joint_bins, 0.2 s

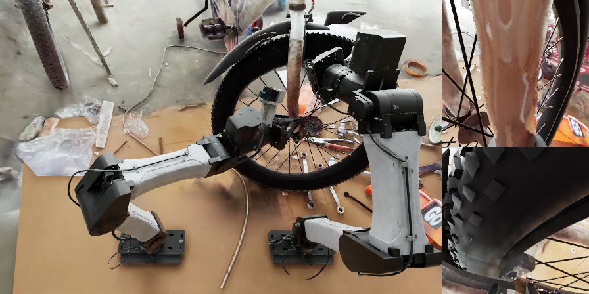R joints 7 66 100 -59 -8 64, 298 -173 447, 87 25 -42, -27 -45 -85, 21. L joints -58 80 57 17 1 -25, 247 -162 311, 52 -84 -11, -75 -52 41, 26. Camera -176 40 843, 54 -2 -84, 0 -100 2

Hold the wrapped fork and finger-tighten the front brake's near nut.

127 127 127 129 126 130 0 128 128 128 128 128 128 49
